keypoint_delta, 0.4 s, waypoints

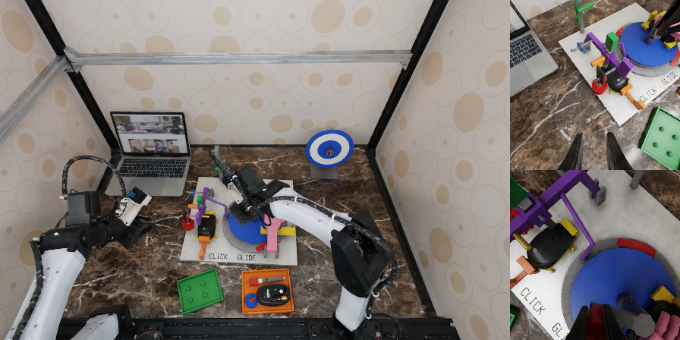R -44 749 463, -33 87 36, 73 -1 68, 16. L -306 688 382, 44 71 55, 79 0 -62, 24. Camera 879, 0 76 65, 100 0 0

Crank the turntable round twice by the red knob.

R503500496506501502498502494 L500500500504500497497500503
